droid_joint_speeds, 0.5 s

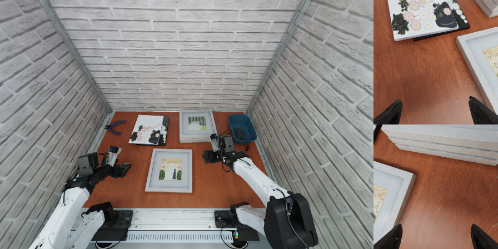R joints 13 73 42 -25 -11 2, 302 -201 100, 48 32 -82, 30 -94 -19, 86. L joints 13 47 25 -29 25 21, 243 284 110, 65 -28 -71, -32 -94 7, 83. Camera -45 -57 802, 63 -1 -78, 0 -100 1

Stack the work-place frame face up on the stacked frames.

[0.51, -0.19, -0.31, 0.28, 0.23, 0.34, 0.09, -0.68, -0.04, -0.15, 0.22, -0.26, -0.50, 0.13]
